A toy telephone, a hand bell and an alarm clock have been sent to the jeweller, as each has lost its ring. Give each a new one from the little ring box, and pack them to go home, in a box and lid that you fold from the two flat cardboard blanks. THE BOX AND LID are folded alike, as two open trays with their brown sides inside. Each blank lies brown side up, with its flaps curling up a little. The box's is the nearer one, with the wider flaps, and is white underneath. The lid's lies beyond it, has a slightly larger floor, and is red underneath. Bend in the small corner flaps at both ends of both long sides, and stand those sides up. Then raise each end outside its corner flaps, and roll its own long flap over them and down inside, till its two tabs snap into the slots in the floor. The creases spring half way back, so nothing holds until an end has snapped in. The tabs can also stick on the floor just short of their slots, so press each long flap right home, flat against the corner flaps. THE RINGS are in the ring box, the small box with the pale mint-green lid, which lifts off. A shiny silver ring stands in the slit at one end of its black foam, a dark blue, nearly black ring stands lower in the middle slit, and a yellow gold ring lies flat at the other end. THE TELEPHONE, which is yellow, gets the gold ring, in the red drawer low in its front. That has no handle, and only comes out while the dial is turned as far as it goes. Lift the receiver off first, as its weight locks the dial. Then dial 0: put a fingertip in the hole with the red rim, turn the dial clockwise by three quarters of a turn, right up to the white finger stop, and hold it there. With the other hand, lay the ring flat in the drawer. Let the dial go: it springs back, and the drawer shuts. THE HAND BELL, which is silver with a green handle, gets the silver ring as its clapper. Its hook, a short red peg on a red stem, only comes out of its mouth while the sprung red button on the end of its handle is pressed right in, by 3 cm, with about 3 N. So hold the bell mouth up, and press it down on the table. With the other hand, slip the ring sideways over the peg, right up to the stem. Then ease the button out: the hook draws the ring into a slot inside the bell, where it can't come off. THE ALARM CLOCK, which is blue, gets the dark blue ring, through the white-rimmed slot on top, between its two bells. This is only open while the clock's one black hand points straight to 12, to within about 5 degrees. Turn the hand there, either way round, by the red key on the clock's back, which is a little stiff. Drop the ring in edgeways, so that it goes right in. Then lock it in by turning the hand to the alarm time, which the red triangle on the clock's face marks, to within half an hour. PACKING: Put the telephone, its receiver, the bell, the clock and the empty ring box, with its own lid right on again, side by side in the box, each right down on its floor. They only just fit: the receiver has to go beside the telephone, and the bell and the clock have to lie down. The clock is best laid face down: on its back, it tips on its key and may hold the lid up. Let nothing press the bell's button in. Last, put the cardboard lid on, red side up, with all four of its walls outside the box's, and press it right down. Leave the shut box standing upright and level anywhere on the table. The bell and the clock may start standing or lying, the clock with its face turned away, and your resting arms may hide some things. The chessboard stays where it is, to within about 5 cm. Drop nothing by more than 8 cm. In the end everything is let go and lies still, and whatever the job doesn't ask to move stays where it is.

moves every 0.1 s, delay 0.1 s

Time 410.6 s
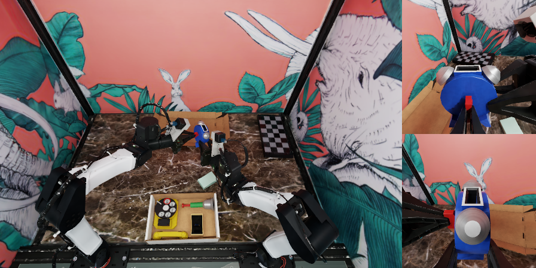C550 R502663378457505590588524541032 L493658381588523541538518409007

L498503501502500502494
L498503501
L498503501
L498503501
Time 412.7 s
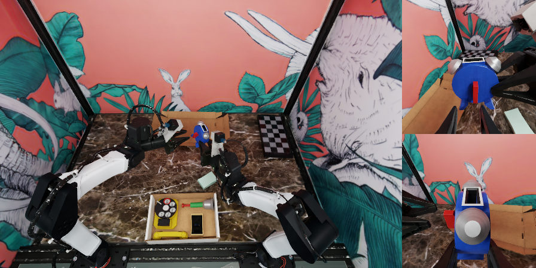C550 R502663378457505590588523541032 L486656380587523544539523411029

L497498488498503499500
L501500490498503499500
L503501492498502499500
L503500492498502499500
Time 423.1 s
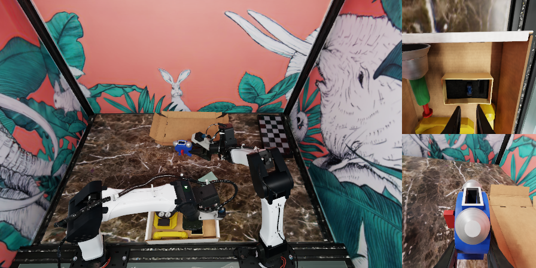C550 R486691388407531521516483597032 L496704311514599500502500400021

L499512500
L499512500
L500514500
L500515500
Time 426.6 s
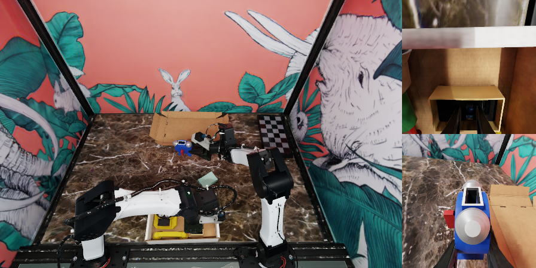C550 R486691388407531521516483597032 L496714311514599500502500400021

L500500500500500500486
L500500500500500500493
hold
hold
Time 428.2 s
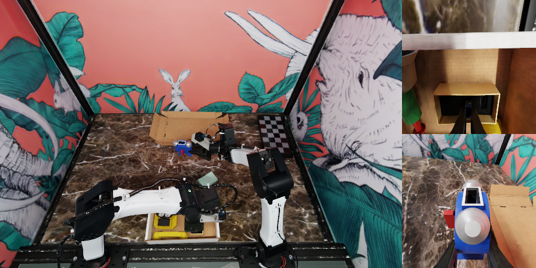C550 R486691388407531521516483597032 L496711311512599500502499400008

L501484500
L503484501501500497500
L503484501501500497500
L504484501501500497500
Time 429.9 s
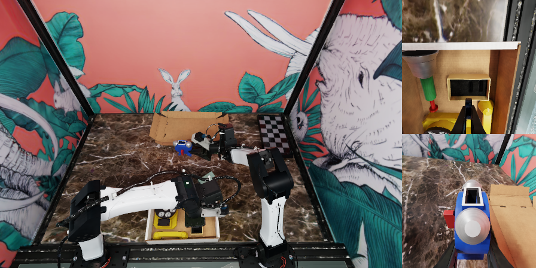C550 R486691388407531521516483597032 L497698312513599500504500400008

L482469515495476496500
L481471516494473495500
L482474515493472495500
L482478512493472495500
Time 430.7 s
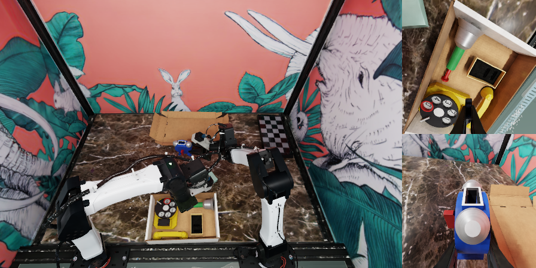C550 R486691388407531521516483597032 L488689322517599499551490414008

L482479511492473495500
L482480511492473496500
L482480510492472496500
L482479510492472495500
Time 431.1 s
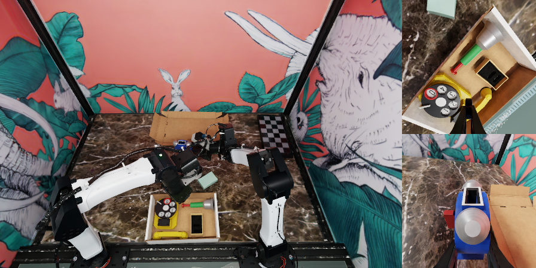C550 R486691388407531521516483597032 L483687327520598497572484432008

L483478511493472494500
L483477512493472494500
L483478511493473495500
L484478511493473495500
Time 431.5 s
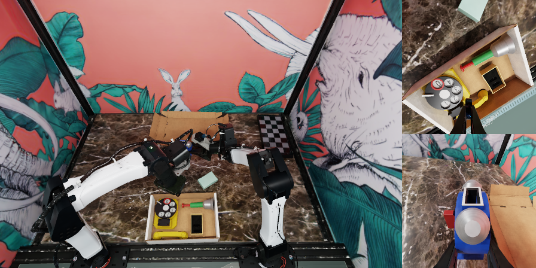C550 R486691388407531521516483597032 L478684332523597497587478456008

L484477511493473494500
L485474512494472493500
L485473513494472493500
L486473513494472493500
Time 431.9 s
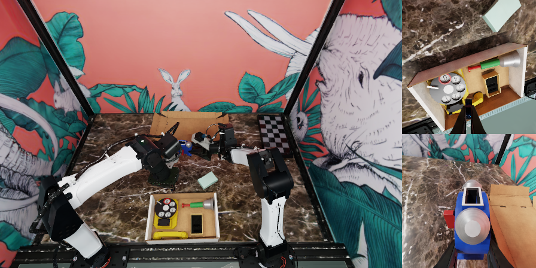C550 R486691388407531521516483597032 L472682337525597496595474483008

L486474513494473493500
L485475511494473493500
L485475511494473493500
L485474511494473493500
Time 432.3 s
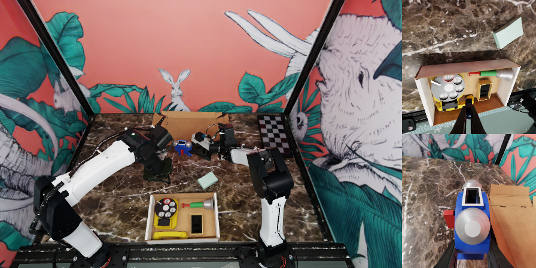C550 R486691388407531521516483597032 L468679342529596498595471511008

L485474512494473493500
L485474512493473493500
L485475511493473493500
L485475511493473493500
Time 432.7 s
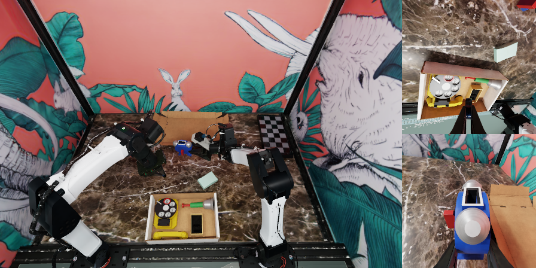C550 R486691388407531521516483597032 L463676347533594500587469538008

L485477511492473493500
L485477511492473493500
L485478511492473493500
R488498493500499500490 L487482509492476494500
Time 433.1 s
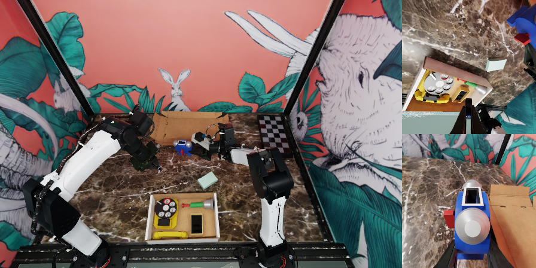C550 R486691388407531521516483597032 L458672352537593503574468559008

R475496485500497501490 L489484507493479494500
R465495479500496501490 L490486506493481495500
R469495480500497501490 L493488504495486495500
R470494480500498502490 L493488505495486495500
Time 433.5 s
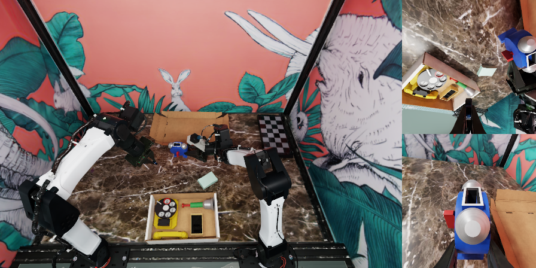C550 R479690384406531517512483598032 L454669356540591507556470577008

R472494482500499502490 L492488506494486495500
R467492480501499502490 L491486508494484495500
R473492484 L493487505495487496500
R473492483501499502490 L494488503495488496500
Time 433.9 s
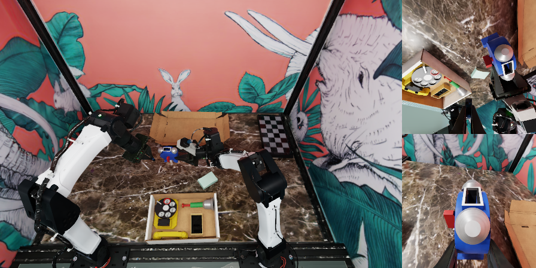C550 R469689377405529512507483598032 L452667359541591509544472585008

R478492487 L494489502495489495500
R479492488501501501490 L493489504495488495500
R479492488501500501490 L493490503496489496500
R482492491 L495490502496491496500
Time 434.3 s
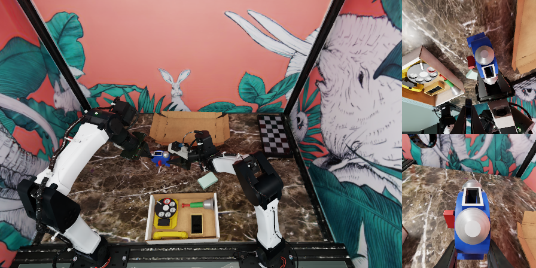C550 R462689372405529509504484599032 L450666360543590510534474590008

R485491495501501502490 L496490501497493497500
R490491499502502502490 L497491501498495497500
R493491502502502502490 L496490501497493497500
R495491504503502502490 L495490502497492496500
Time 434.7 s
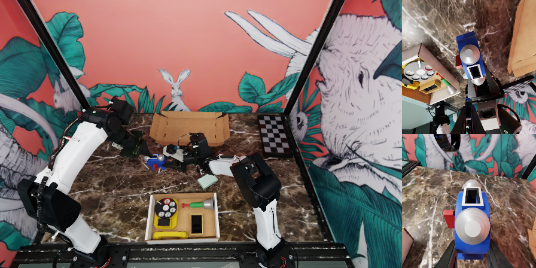C550 R458689368405529507502485599032 L449665361543590511528475593008

R496491504503502502490 L494489504496490496500
R496492504503502502490 L493489504496489496500
R496492504503502502490 L494489504496489496500
R496492504502502502490 L495490501497492496500
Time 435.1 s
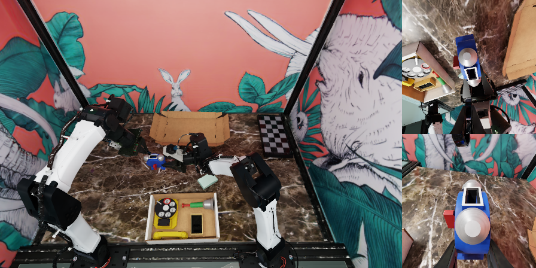C550 R458688368405529507502485599032 L447664363544589512519477595008

R496492504502502502490 L497491499497495497500
R496492504502502502490 L498492498498497497500
R496493504502502501490 L499492498499498497500
R496493504503502501490 L499493498499498498500
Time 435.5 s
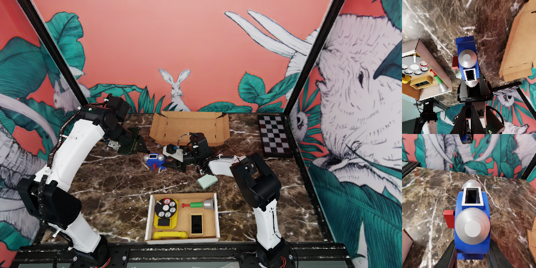C550 R458688369404529507503485599032 L446663364544589513515479597008

R496493504502502501490 L499493498
R497493503502502501490 L499493498
R497493503502502501490 L499493498
R497493503502502501490 L499493498
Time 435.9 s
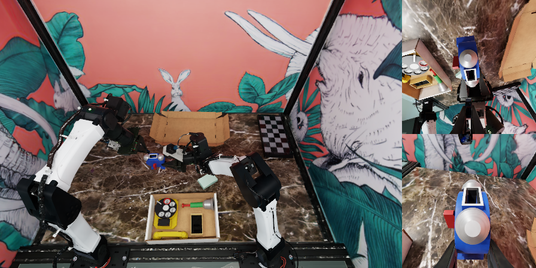C550 R458688369404529507503485599032 L446663364544589513514479597008

R496493503502502501490 L499493498
R496493503502502501490 L499494498
R497493503502502501490 L499496498
R497493503502502501490 L499498498
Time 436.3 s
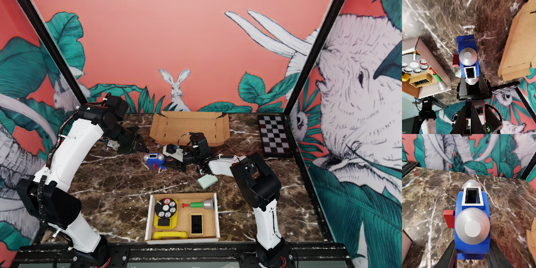C550 R458688369405529508503485599032 L446662364545588513513479597008

R496493503502502502490 L500498498
R496493503502502501490 L500498499
R497493503502502501490 L500498499
R497493502502501501490 L500498499
R497493502502501501490 L500498499
R496493502502501501490 L500498499
R497494502 L500498499
R497493502502501501490 L500498499
R497493502 L499498500
R497494502 L499498500
R496494502 L499500504499496498500
R497494502 L499503508498491497500
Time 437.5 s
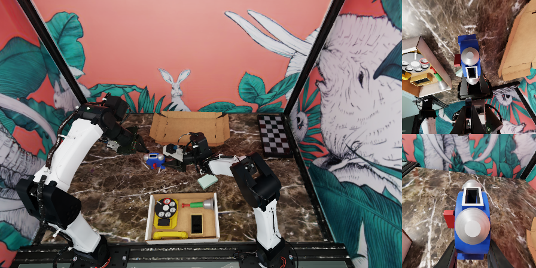C550 R458688369405529508503485599032 L446662364545588512512480597008

R497493502502501501490 L501507508498492498500
R496493502502501501490 L504511507499494499500
R496494502 L506514506
R497494502 L506514505
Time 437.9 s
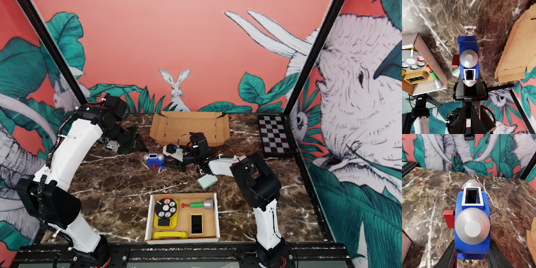C550 R458688369405529508503485599032 L446663365546588514505482598008

R497494502 L506512505
R497494502 L507511504
R497494502 L508511504
R497494502 L506509503
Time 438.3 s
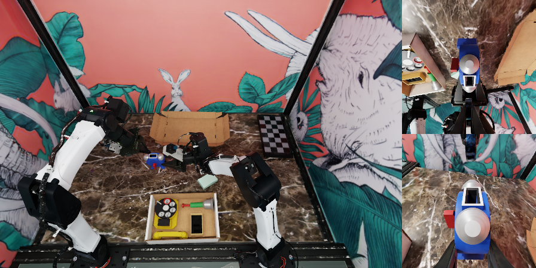C550 R458688369404529508503484599032 L447666366546588513503483599008

R497494502 L504507502
R497495502 L503505502
R498496501 L503505501
R499497501 L502505501
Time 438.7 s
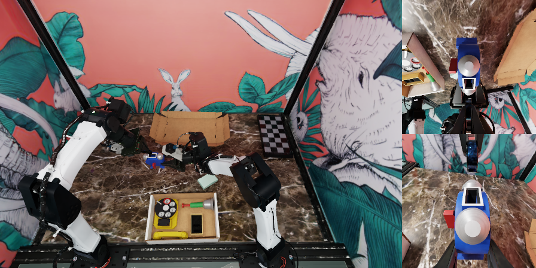C550 R457687369404528508504484599032 L447667366546588514503483598008

R500497501 L502505500
R500497501 L502504500
R500497501 L502505500
R500497501 L502504500
R500497501 L502504500
R500497501 L502504500
R500497501 L502504500
R500498500 L502504500
R500498500 L502504500
L500503500
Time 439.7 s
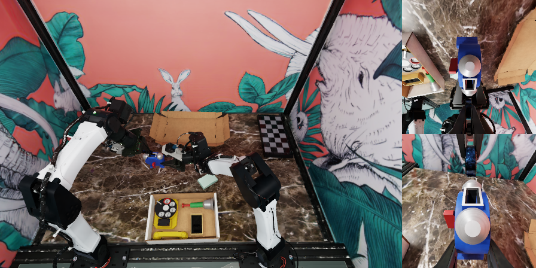C550 R457687370404528509504483599032 L448668366546588514503483598008

hold
hold
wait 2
L499502501
L499504502
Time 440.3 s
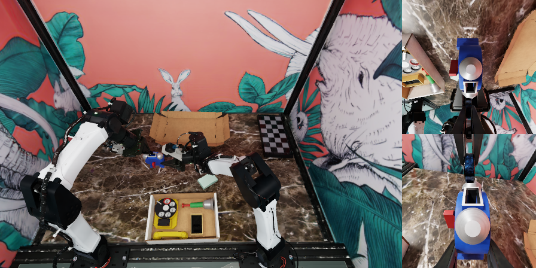C550 R457687370404528509504483598032 L448669366546588514504483598008

L499506503500500499500
L498507503
L498504503
L500502502
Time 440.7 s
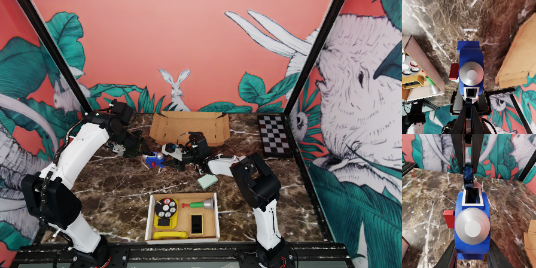C550 R457687370404528509504483598032 L448671366545588513504483599008

L500499502
hold
hold
L500502501
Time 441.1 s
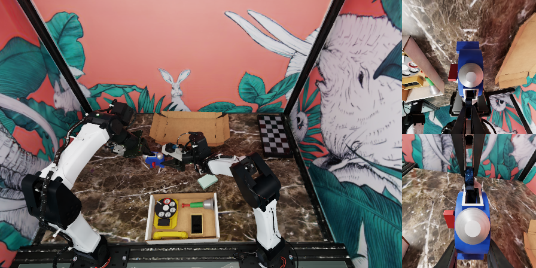C550 R457687370404528509504483598032 L448671367546588514504483598008

L500505502
L500505502
L500506502
L501506503
L500506502
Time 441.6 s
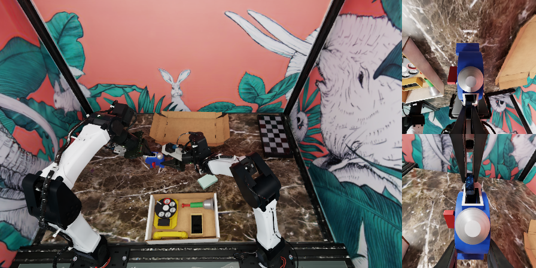C550 R457687370404528509504483598032 L448673367546588514504482598008

L500503501
hold
hold
hold
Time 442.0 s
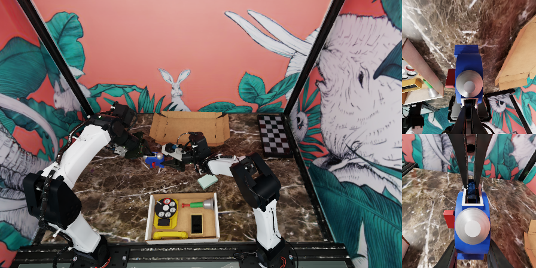C550 R457687370404528509504483598032 L448674367546588514504482598008

L500500500500500499508
L500501500500500499508
L500500500500500500506
hold
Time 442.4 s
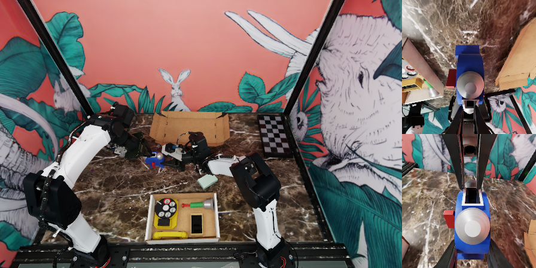C550 R457687370404528509504483598032 L448674367546588514503483598015

hold
hold
L500498501
L500498501
L500498501
L500498501
L500498501
L500498501
L500498501
L500498501
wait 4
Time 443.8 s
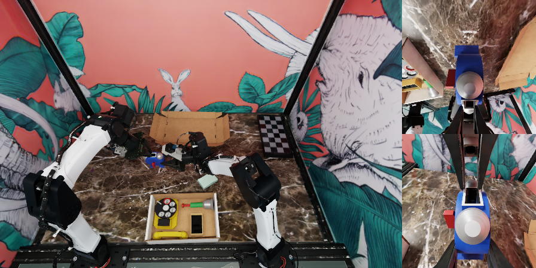C550 R457687369404528509504483598032 L448674367546588514503483598015

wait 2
R500497503498504501490 L494487498
R501494506497508502490 L487474495
R501492509495511502490 L485470495502504500510
R500489511495512503490 L486475492502507501510
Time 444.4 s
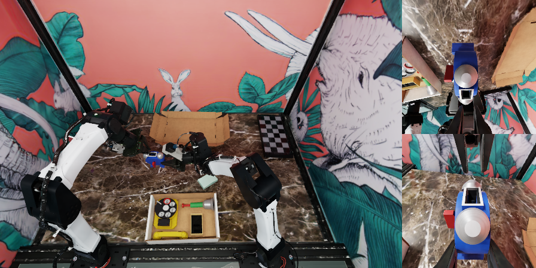C550 R458686370405528512508485599032 L446669369546587518503479598017

R499488512495513503490 L492488491504514502506
R499489512494513503490 L497496493507519502500
R499490512494514503490 L500500497510522502500
R500490512494514504490 L501500501513523502500
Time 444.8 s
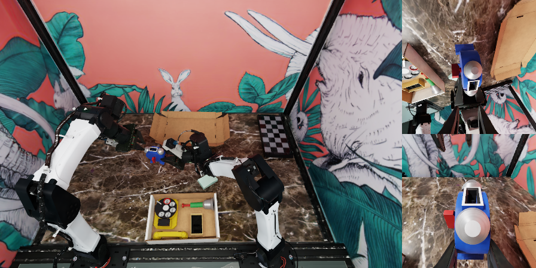C550 R458683373406526522520491598032 L443663369547586519514472595025

R500491512494514505490 L501500503514524502500
R500490512495514506490 L501499505515524502500
R500488513495514506490 L502499506516524502500
R500487513495514507490 L502499507517524502500
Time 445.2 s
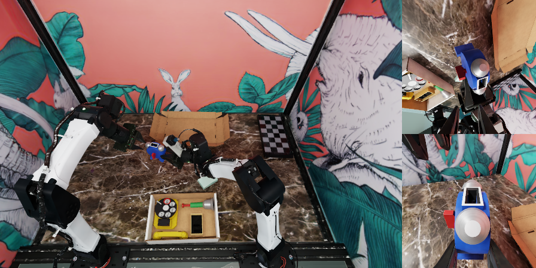C550 R458682375409526531532498595032 L443662370548585520534461585025

R500485513496514507490 L503499508518524502500
R501485513496514508490 L502499509518524503500
R501485513496514508490 L502499509518524503500
R501485513496514509490 L502500508518524503500
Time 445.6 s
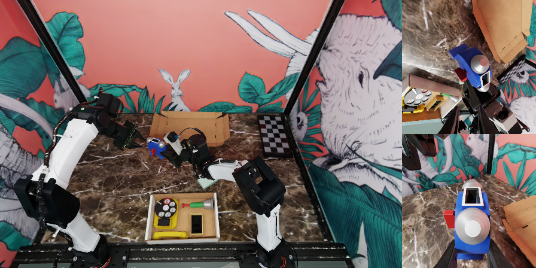C550 R458680378412523541543505590032 L443661372550583523552449568025

R501485513497513509490 L502500509519524503500
R501484513497513510490 L503500509519524503500
R502484513497513510490 L503501509519524503500
R502484513497514510490 L503501509519523504500
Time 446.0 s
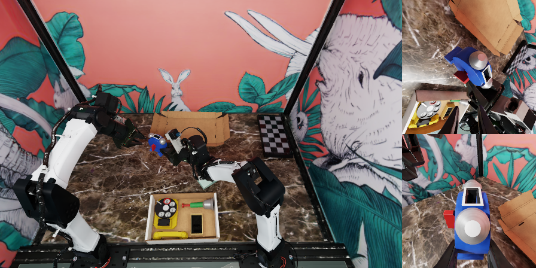C550 R458678380415521548551513585032 L443660375552581526565442549025

R502484513498514511490 L503501509519523504500
R502484513498513511490 L503501509519523505500
R502483513498513512490 L502501510519523505500
R502484513498513512490 L502501510520523505500
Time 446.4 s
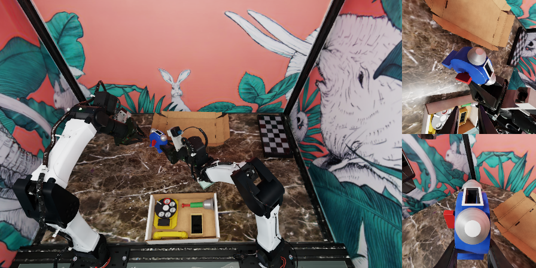C550 R458676383419517557559522578032 L443659377554579530577439520025

R502485513498513512490 L502501511520523505500
R502486513498513512490 L503502511520523505500
R502487514498513512490 L504502511520522505500
R502488515498513512490 L504503511520522505500
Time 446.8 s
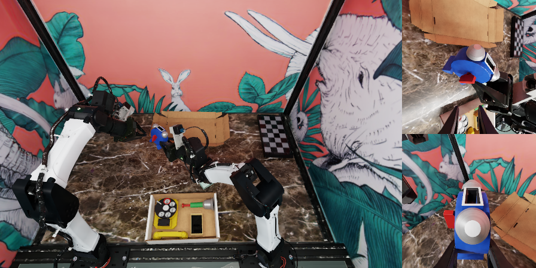C550 R459672385424512564564531570032 L443657380556576533582443493025

R502488515498513512490 L503503511520522505500
R501489515498512513490 L503502511520522506500
R500490516498512513490 L503502512520522506500
R500490516498512513490 L504503512521522506500
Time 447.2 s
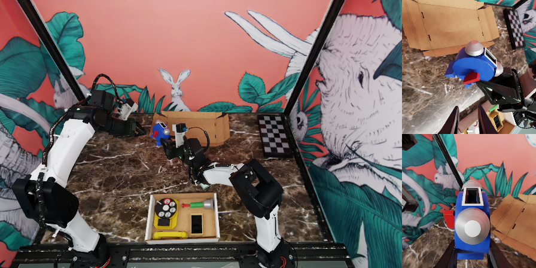C550 R460670387429508570567539563032 L443656382557574536582451471025

R499491517498512513490 L504503513521521506500
R499492517498512513490 L504504513521521506500
R499493516498512513490 L504504512520521507500
R499494516498512513490 L504504512520521507500
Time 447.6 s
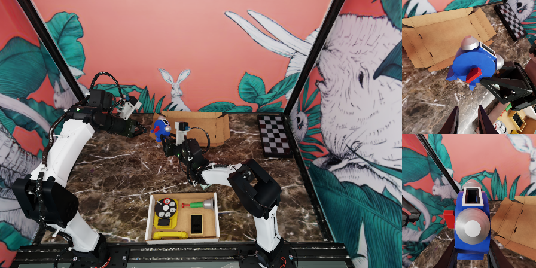C550 R460667389436503577568549555032 L443655384559571539576467445025

R499495516499511512490 L504504513520521507500
R499497516499511511490 L504505514521521507500
R499501515500509509490 L504504514521521507500
R499505514500508508490 L504504513522520507500
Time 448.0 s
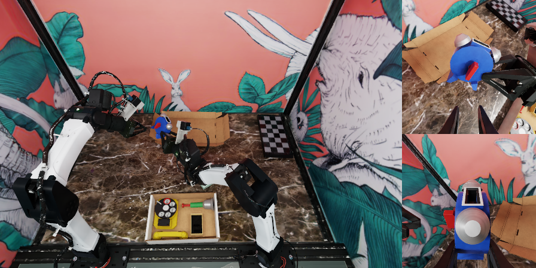C550 R461666392442500581567558548032 L443654387560568542567485427025

R498509513501506506490 L504504513521520508500
R498512512501505504490 L504505513521520508500
R498513512502504503490 L505506513520519507500
R498513512502503502490 L507507514518518506500
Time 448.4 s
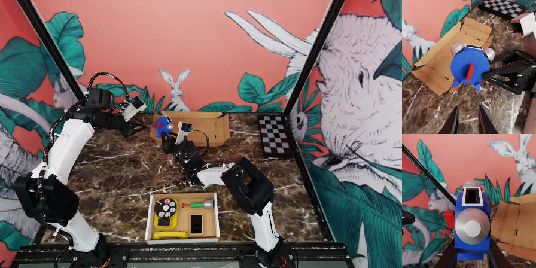C550 R461668393445499583566561544032 L443653389562565544553507416025

R498509511502503502490 L511511514514514504500
R499505510502503502490 L513515514510511502500
R499502509503503502490 L513516512506508501500
R499500509503503502490 L513516510503506500500
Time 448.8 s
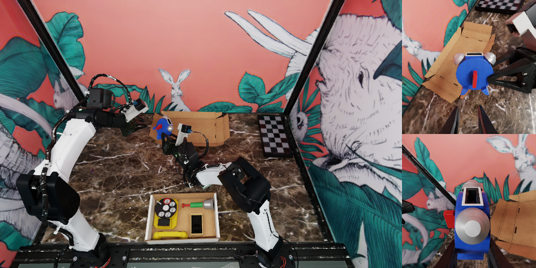C550 R460671394445499583566561544032 L444654392563563546544521413025

R499502509502503502490 L515515508502505499500
R499503509502503501490 L515515507501504499500
R499504509502503501490 L514516507500503499500
R499504509502503501490 L513517508
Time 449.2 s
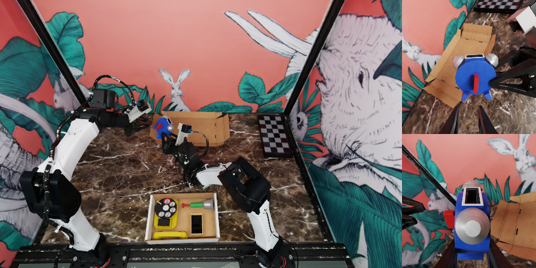C550 R461670394445498583565561544032 L446655394564562546541524412025

R499504509502503501490 L512518508
R499504509502503501490 L509517507
R499505509501503500490 L507515505
R500504508501503500490 L505513504
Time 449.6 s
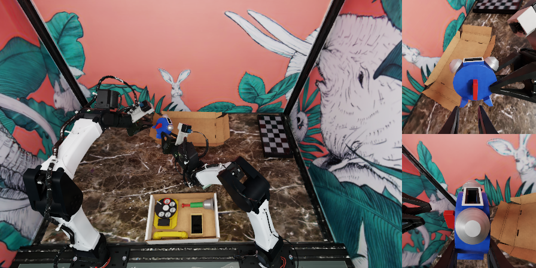C550 R460670394445497584565562545032 L448656395564561546539525412025

R501502507501503500490 L505513503
R501502507 L505513503
R501502506 L505513503
R501502506 L505513503
R501502506 L505513503
R500502506 L505513503
R500502506 L505512502
